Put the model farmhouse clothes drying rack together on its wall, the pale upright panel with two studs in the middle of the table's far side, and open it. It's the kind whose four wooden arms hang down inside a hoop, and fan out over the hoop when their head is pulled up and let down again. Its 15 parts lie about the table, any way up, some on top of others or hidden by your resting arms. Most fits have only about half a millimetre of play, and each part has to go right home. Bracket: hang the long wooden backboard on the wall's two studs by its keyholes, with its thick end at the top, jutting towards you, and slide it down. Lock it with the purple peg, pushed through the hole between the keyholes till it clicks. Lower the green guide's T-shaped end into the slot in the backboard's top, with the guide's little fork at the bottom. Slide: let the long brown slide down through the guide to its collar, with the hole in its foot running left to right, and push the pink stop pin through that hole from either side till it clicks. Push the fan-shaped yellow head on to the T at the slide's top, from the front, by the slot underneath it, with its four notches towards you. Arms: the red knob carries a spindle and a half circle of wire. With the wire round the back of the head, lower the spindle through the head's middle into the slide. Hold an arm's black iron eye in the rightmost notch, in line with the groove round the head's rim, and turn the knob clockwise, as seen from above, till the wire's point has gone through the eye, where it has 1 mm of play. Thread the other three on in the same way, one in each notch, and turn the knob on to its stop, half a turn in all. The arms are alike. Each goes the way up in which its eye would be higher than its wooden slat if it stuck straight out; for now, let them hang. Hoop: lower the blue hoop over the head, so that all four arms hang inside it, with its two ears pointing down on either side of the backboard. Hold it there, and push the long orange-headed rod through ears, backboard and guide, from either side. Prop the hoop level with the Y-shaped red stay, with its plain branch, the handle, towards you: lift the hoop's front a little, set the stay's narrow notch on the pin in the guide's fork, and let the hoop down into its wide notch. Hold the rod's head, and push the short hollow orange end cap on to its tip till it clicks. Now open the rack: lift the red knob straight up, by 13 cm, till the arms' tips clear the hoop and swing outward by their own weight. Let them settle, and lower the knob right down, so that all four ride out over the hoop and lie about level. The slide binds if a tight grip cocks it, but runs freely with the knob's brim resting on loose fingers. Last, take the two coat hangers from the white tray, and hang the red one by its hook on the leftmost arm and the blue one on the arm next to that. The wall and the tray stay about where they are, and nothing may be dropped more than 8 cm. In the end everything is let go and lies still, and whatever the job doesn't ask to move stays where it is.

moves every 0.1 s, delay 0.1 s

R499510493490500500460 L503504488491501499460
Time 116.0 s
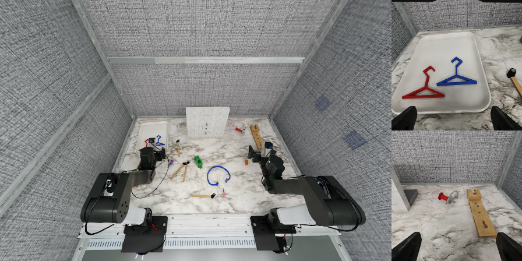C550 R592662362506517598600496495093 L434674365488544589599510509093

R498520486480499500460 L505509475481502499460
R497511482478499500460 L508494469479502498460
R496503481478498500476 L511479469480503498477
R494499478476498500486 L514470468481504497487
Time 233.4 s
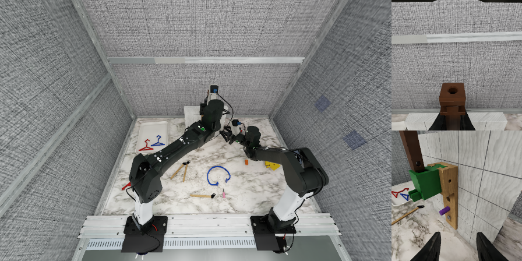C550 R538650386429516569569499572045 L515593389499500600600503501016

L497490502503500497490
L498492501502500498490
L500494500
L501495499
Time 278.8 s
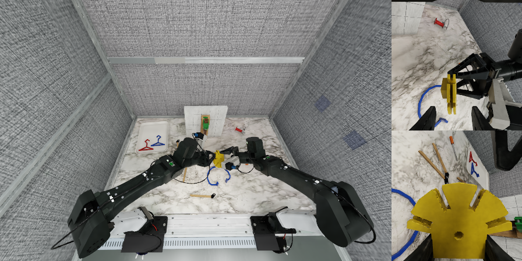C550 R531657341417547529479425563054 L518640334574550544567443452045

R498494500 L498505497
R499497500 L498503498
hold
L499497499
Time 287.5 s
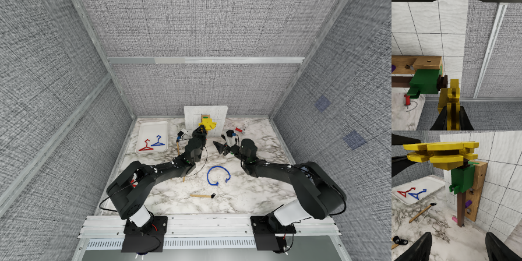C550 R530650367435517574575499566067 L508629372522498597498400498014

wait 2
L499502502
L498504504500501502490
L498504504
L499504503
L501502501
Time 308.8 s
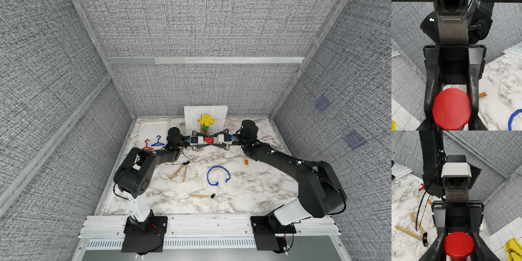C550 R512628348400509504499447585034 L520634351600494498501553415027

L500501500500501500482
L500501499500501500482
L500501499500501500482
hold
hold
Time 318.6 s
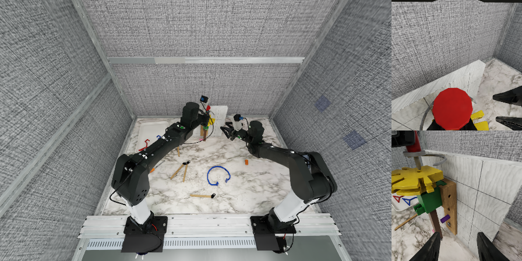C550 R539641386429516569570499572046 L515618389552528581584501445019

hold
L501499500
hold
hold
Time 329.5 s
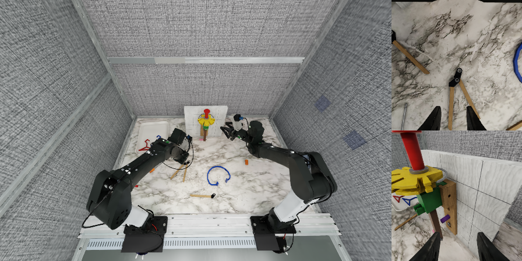C550 R539641386429516569570499572046 L478671342520594526581499441032

L481529487496506499500
L488521494498505497500
L499508502502505495500
L504499505505505495500
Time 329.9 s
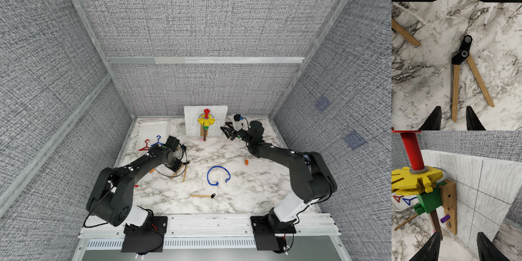C550 R539641386429516569570499572046 L470681336517597516581495441032

L508493507506505495500
L508492507506504496500
L508491507506503496500
L507492506506503497500
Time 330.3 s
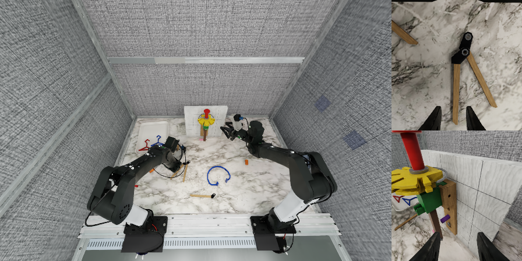C550 R539641386429516569570499572046 L470683336519597515579494440032

L506492505506502497500
L504493503504502498500
L503493502503501498500
L502495502
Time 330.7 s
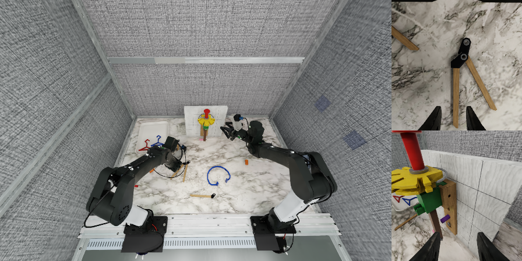C550 R539641386429516569570499572046 L471682338521596518578494438032

L501497501
hold
hold
hold
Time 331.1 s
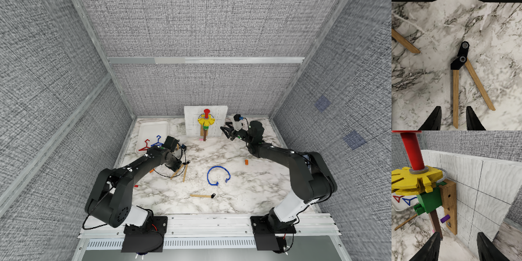C550 R539641386429516569570499572046 L472681338522596519578494438032

hold
L504508505501500500500
L507515510503500499500
L507524509501500499500
L507532505
L506528502
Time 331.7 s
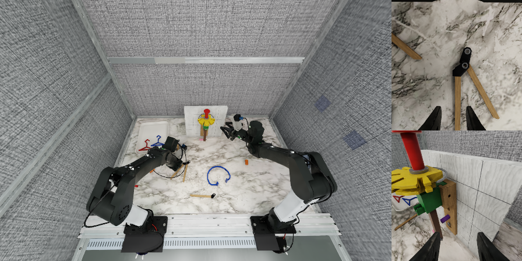C550 R539641386429516569570499572046 L472684340523595522578495438032

L506521501498500501500
L506514502
L505513502
L503514501
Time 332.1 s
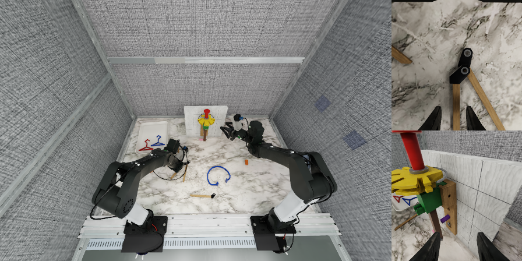C550 R539641386429516569570499572046 L474688341524595521577495437032

L502514500
L501514498497499501500
L501513497497499501500
L500512496497499501500
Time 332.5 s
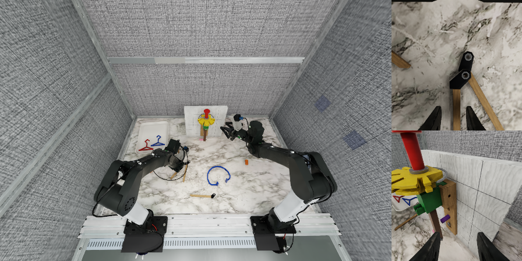C550 R539641386429516569570499572046 L474690342524595522577495437032

L500511496497499501500
L500510496496499501500
L500510497497499501500
L500509497497499501500
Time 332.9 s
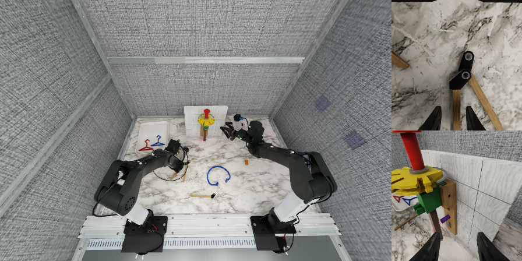C550 R539641386429516569570499572046 L474691341524595521577495437032

L501508497497499501500
L501504498
L500502499
hold
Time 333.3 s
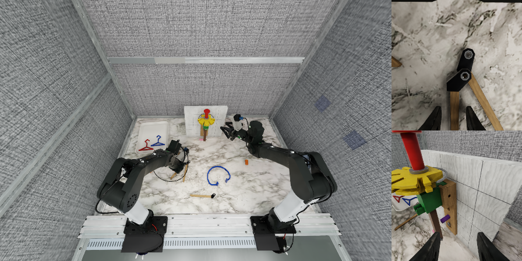C550 R539641386429516569570499572046 L475692340523595519578494438032

hold
L500500501500500500468
L499500500500500500468
L499500500500500500489
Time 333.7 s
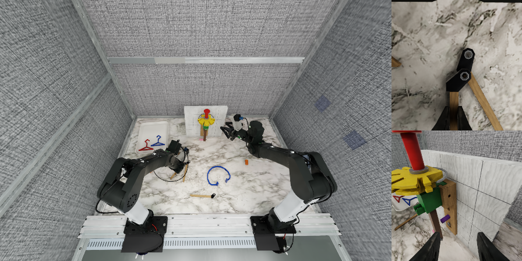C550 R539641386429516569570499572046 L475693340523595519578494438010

L500499501500500500492
L500500501500500500492
L500499501500500500492
L500499501
hold
L500500501
L500500500
R497493501494498496509 L499488499500497502492
R493487501487495491509 L498476497499494503492
R489460503488493489505 L512459502506489502492
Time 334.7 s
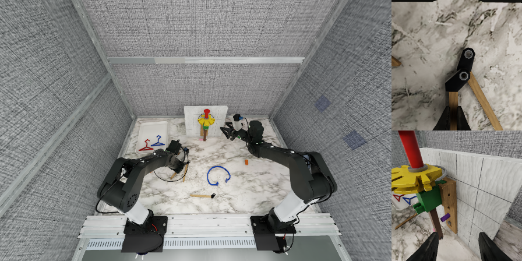C550 R539642386429520568569501572053 L474692340522596518579493439010

R486438501491491489500 L527443509515485501492
R483440492491488488500 L550434515525482494492
R482455486488486487500 L562432519530479488491
R479482480483483485500 L567435527532475478492
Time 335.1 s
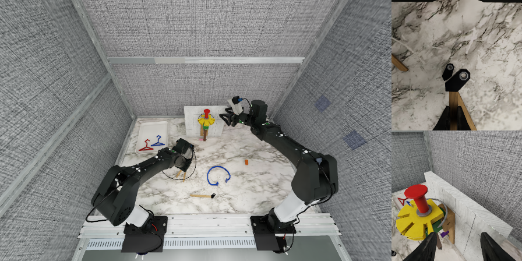C550 R534613390427527562563493577055 L489677340521591535584501446010

R476504478479482484500 L568433537535472470492
R475522479478482484500 L565430546537469462492
R475526478480482486500 L565427551538468458491
R481520481485485490500 L563430551537469455491
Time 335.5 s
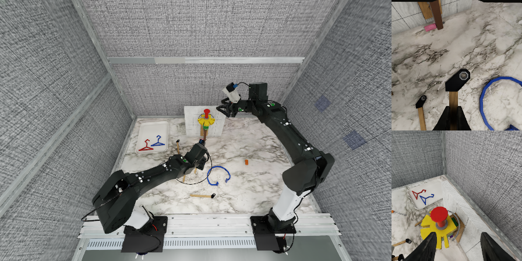C550 R526607388423542548550494586055 L510664346532570564593491464010

R485513484490489493500 L560432549536469455491
R492512487492492496500 L556431544534471453491
R495512490493495498500 L553428541534473452491
R496512494494496499500 L543431538531477450491
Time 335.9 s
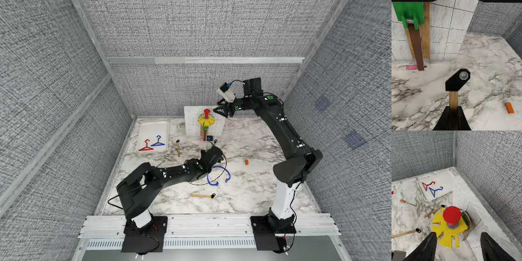C550 R523607385422548540544495590055 L528657357534542585593470478010

R496511496495497500500 L534436535528480450491
R496509497496497500500 L518444534525483452491
R496508498496497500500 L509449532523486453491
R496507498497497500500 L499457529519489459491
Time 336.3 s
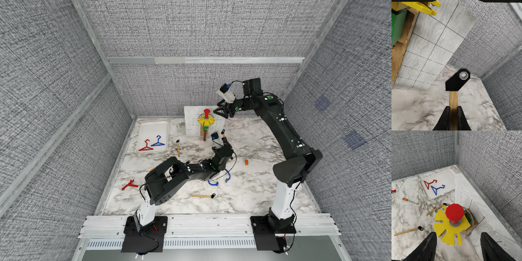C550 R523609385422549538543498590055 L543647369527505596575437482010

R497505498498498500500 L493464526517492464491
R498501498 L486471523513493473491
R499498498 L484477519510495480491
L485481511507497487491
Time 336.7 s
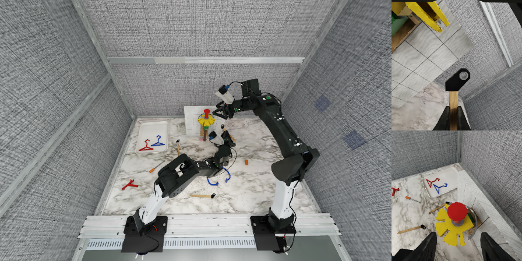C550 R522610384421550536541500591055 L542643375521489597560423479010

L487483507505498491491
L488485505504499493491
L488488505504499495491
L488489504503499496491
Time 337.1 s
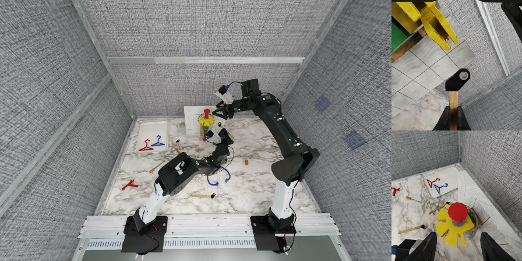C550 R522610384421550535541500591055 L539641378518485597555420478010

L489491502503499497491
L492492500502500497491
L494490500503500497491
L494489500503500497491
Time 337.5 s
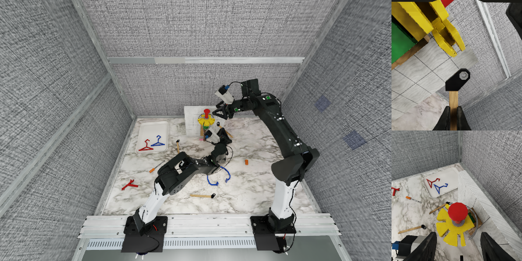C550 R522610384421550535541500591055 L538642379517485597555419478010

L494489500503500497491
L494489500503500497491
L495490500502500498491
L497490499
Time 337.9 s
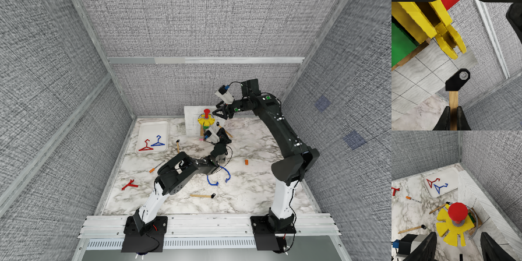C550 R522610384421550535541500591055 L537641379517484597554419478010

L498491499
L499491498
L499491498
L499493499
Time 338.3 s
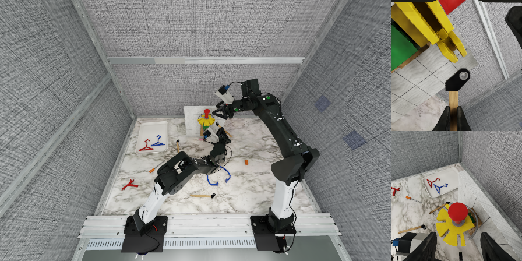C550 R522610384421550535541500591055 L537640379517483597553419477010

L500496500
hold
L501502500
L501502500
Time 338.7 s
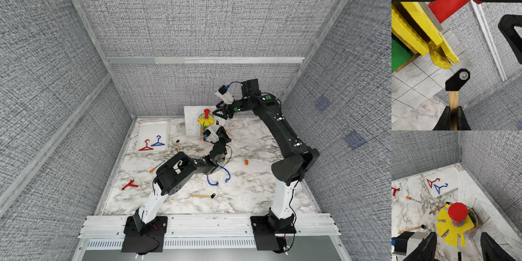C550 R522610384421550535541500591055 L536639379517483597553418476010

L501502500
L501502500
L501502500
L501502500
L501502500
hold
L501502500
L499502501
L496502502500499500491
L495502503
L495502503
L494502503
L495502502
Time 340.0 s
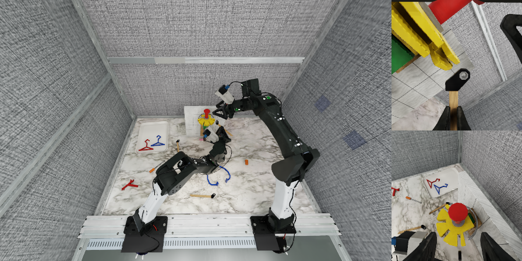C550 R522610384421550536541499591055 L536639379516483597553418477010

L496502501
L497501501
L497500501
L497500501
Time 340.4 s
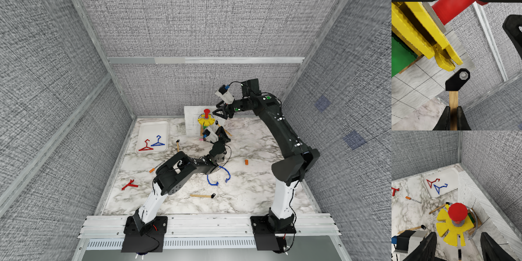C550 R522610384421550536541499591055 L535639379516483597553419477010

L498499501
L499498500
L500498500
hold
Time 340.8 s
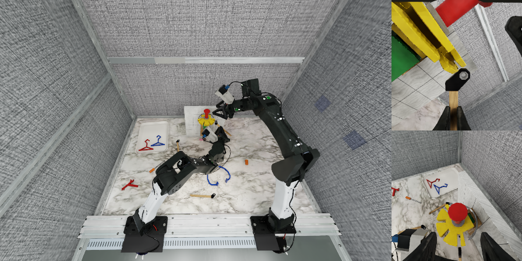C550 R522610384421550536541499591055 L535639380516483597554419477010

hold
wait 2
L498499500
L495499501
L493499502
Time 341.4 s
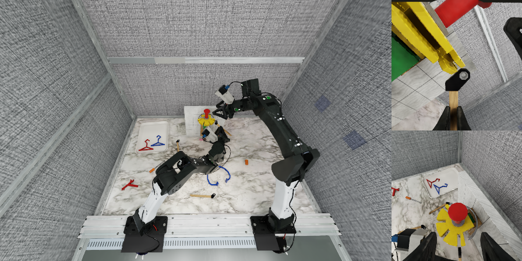C550 R522610384421550536541499591055 L535640380516483597553419477010

L492498503
L492495503
L492494502
L494494501
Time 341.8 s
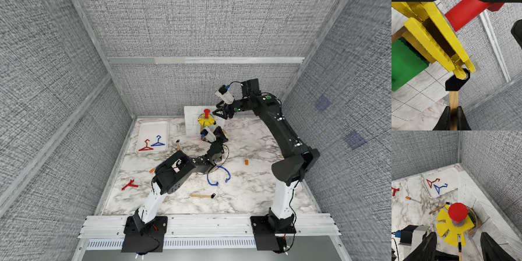C550 R522610384421550536541499591055 L532640381516483597554419477010

L497494500
L499495499
L500495499
L500496499
L500496499
L500496499
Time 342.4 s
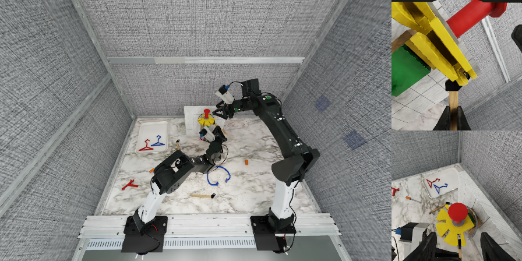C550 R522610384421550536541499591055 L531640381516483597554419477010

L500497499
hold
hold
hold
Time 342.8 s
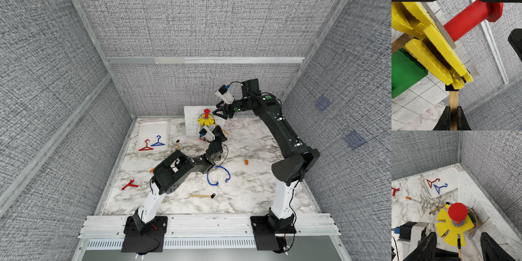C550 R522610384421550536541499591055 L531639381516483597553418477010

hold
R490505507
R481510513501501501500
R472516515
R468523518499501500500
R476526516
R484525515496501499500
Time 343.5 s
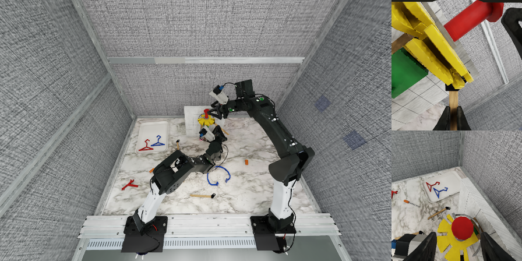C550 R513613386421549535540498592055 L531639381516483597553418477010

R493514512
R496506509
R497504508
R497505507
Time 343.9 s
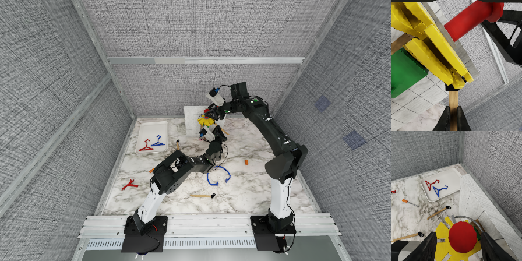C550 R512615387421550535540499592055 L531639381516483597553418477010

R497506507
R497506507
R497506506
R498505504
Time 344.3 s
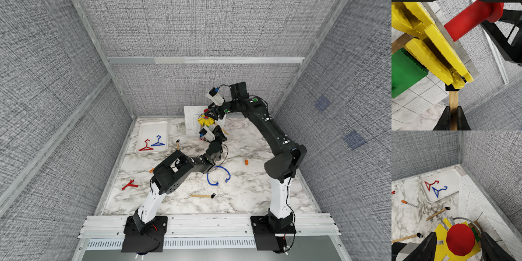C550 R512616388421550536540499591055 L531639381516483597553418477010

R499502502
hold
R500498499
hold
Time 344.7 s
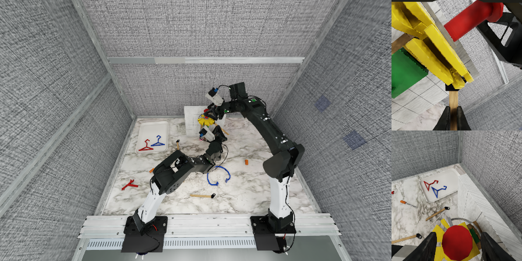C550 R512617389421550536541499591055 L531639381516483597553418477010

hold
hold
R500500499500500500460
R500500499500500500460
R500500499500500500464
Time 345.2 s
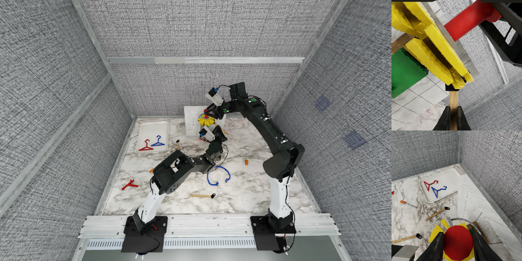C550 R512617389421550536541499591035 L531639381516483597553418477010

R500500499500500500467
R500500499500500500467
R500500499500500500467
hold
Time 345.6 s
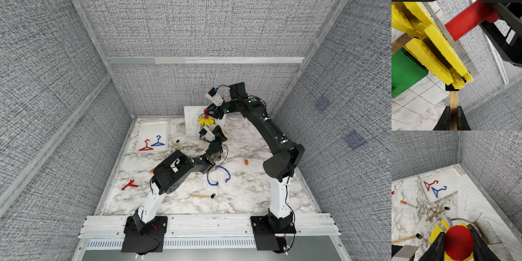C550 R512617389421550536541499591034 L531639381516483597553418477010

hold
hold
hold
hold
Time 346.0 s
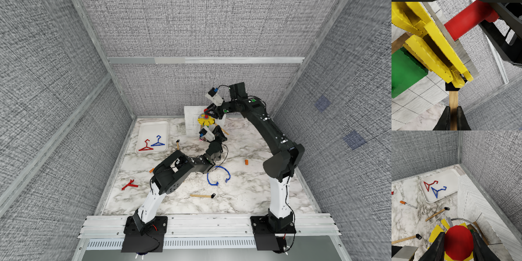C550 R511617389421550536541499591034 L531639381516483597553418477010

L500500500500500500509
hold
hold
hold
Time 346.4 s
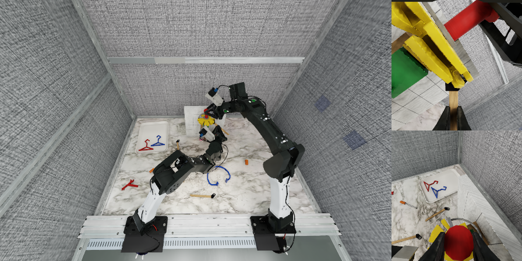C550 R511617389421550536541499591034 L531639381516483597553418477010

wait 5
R501501500500506500490
R501502500500513500490
R501501501499518500490
R501501503498521500490
R501501503497522501490
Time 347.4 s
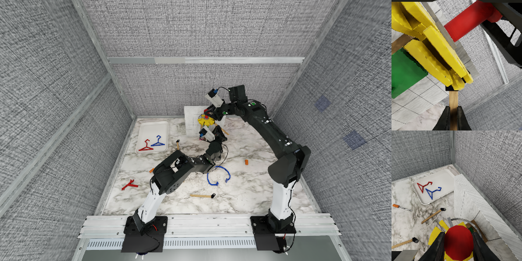C550 R512617389427550547552496585034 L531639381516483597553418477010

R502501503497523501490
R502501503497523502490
R503502503497523502490
R503502503498524502490
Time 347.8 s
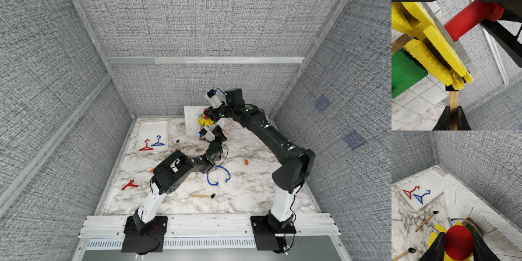C550 R512617389438550560568496574034 L531639381516483597553418477010

R503502503498524502490
R503502503498524502490
R503502503498523502490
R504502502498523502490
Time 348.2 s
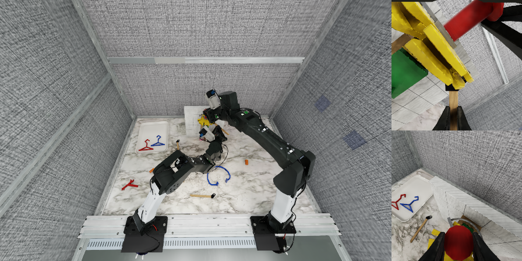C550 R512617389453550573582496557034 L531639381516483597553418477010

R504502502498523502490
R504502502498524501490
R503502502498524501490
R503502502498524501490
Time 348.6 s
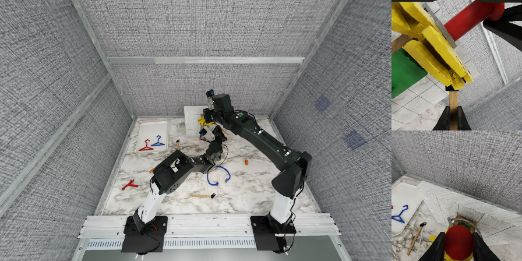C550 R513616389469549582593496537034 L531639381516482597553418477010

R504502502498523501490
R503502502499517500490
R502502501499511500490
R502502501499506500490
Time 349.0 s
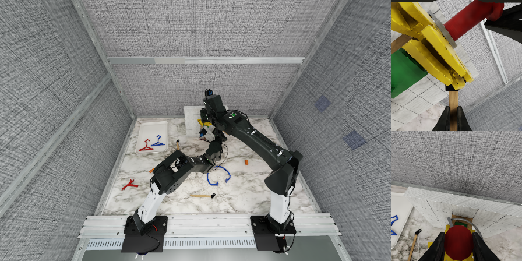C550 R513616390485549586598497519034 L531639381516482597553418477010

R501502501499503500490
R500502501
R500502501
R500502501
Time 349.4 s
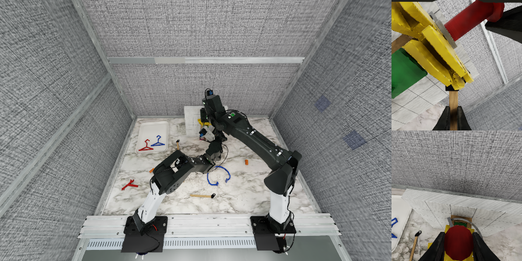C550 R513616390487550586599498516034 L531639381516482597553418477010

R500502501
R500502501
R500502500
R500502500
